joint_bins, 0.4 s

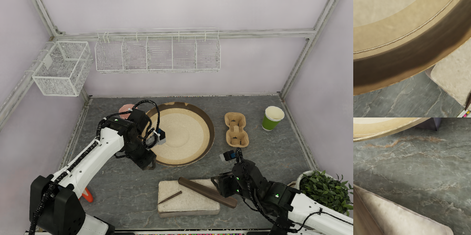R joints 49 49 29 -21 5 29, 194 -104 135, 55 51 -67, 40 -86 -32, 39. L joints -24 85 74 -72 16 20, 237 150 170, -1 -30 -95, -70 -68 22, 37. Camera -115 37 877, 63 1 -78, -1 -100 -2

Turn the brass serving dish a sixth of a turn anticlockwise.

128 157 138 144 155 183 106 174 144 142 126 158 149 105
